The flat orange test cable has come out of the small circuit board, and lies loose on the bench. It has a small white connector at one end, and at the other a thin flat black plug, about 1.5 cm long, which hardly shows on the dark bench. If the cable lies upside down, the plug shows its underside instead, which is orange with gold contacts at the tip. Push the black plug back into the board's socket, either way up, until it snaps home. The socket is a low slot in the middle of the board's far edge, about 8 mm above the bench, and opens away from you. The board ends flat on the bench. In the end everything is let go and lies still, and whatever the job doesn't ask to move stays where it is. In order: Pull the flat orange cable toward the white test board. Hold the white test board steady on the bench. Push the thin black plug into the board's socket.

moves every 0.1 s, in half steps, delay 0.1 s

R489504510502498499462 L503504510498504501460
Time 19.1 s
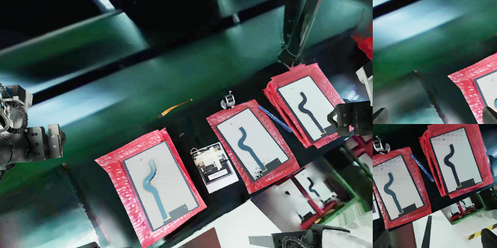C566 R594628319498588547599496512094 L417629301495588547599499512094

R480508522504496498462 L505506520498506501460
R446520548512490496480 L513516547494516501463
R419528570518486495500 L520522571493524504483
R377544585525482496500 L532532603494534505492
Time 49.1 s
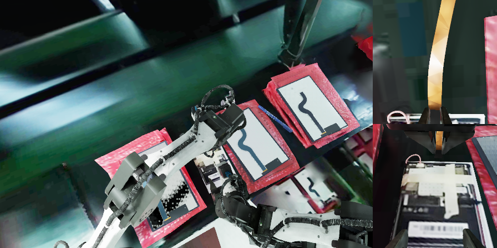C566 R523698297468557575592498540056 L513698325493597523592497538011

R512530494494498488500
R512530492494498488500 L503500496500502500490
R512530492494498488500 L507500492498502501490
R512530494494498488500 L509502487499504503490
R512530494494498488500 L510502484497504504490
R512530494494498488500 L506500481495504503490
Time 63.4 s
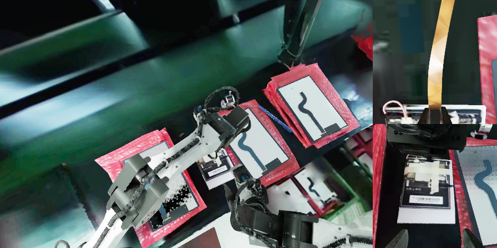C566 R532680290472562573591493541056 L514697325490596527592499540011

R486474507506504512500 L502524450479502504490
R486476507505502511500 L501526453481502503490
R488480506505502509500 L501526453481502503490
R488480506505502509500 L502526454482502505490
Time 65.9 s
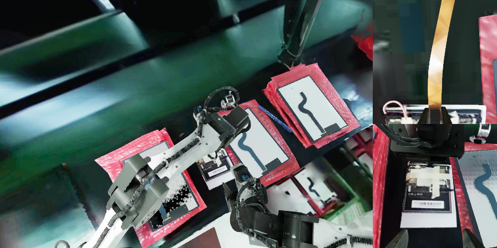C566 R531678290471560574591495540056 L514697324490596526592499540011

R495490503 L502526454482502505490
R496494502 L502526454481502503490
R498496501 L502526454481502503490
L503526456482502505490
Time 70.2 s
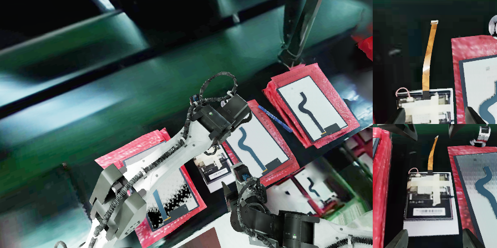C566 R530677291470559575592496540056 L514678326499593536590485541060

L496476493
L496476493
L496476493
L496478493
L496478493
L496480493
L496480493
L496480493
L496480493
L496480493
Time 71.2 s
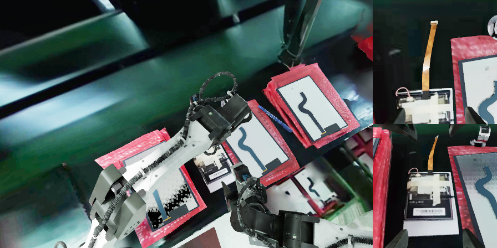C566 R530677291470559575592496540056 L514678326500593536590484541060

L496484493
L496494493
L496504493
L496512493
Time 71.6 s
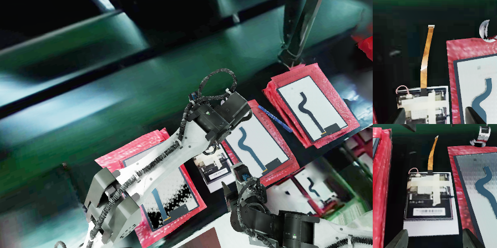C566 R530677291470559575592496540056 L514674326502592539589481541060

L496514493
L496514493
L496514493
L496514493
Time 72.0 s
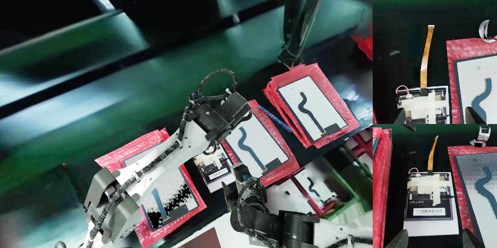C566 R530677291470559575592496540056 L514674326502592539589481541060

L496514493
L496512493
L496512493
L496512493
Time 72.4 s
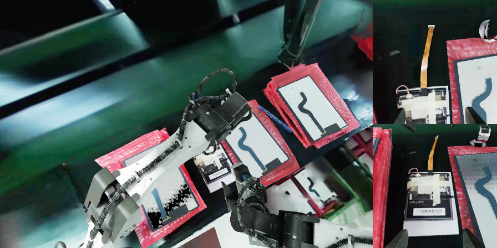C566 R530677291470559575592496540056 L514674326502592539589481541060

L497512495
L497512495
L499512494
L499512494
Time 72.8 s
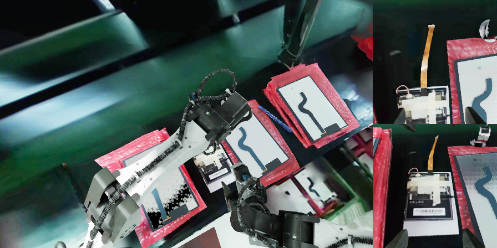C566 R530677291470559575592496540056 L514674326502592538589481541060

L497512495
L499512494
L499512494
L497512495
done
